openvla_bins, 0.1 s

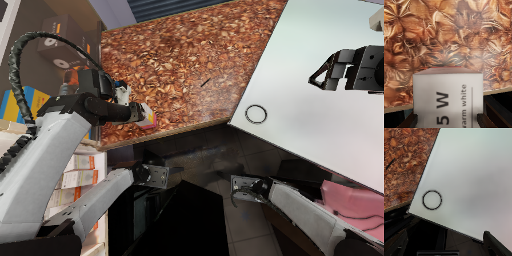R 319 -103 272, 13 -18 97, 99 11 -11, 93. L -217 -52 504, 15 -4 99, 97 -17 -16, 56. Camera 567, -7 -29 -95

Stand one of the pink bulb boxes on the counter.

128 128 128 128 128 128 255 138 121 129 127 125 130 147
